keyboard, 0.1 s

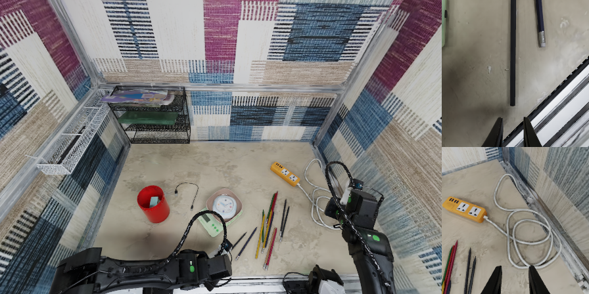R 448 654 325, 33 62 71, 90 0 -43, 28. L -7 822 145, 27 93 25, 71 -1 -71, 20. Camera 872, 2 74 67, 100 -2 0

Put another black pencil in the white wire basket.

-
